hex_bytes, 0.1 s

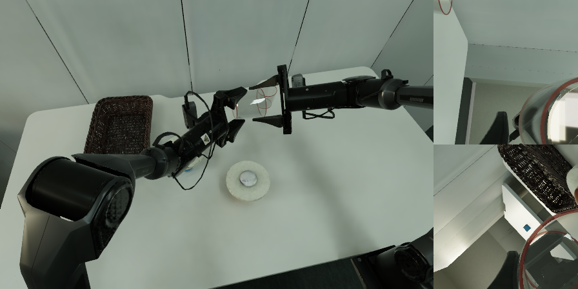R 100 465 442, -92 35 18, 15 74 -65, 72. L 57 467 432, 68 5 73, -3 -99 10, 91. Camera 711, 0 83 56, 100 0 0

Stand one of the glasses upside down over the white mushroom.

8008008008008008006D88047F68018008008001F8
